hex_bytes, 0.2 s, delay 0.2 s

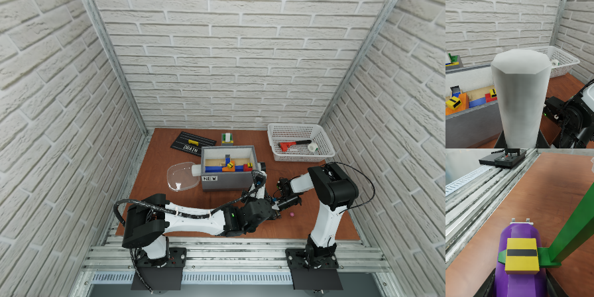R 185 837 314, -88 38 -29, -32 -1 95, 45. L 157 624 353, 38 20 90, 93 -6 -38, 20. Camera 865, 1 76 65, 100 -2 0

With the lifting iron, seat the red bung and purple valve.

8077FD8048008008009708567BF87E85C80D7C2EEF
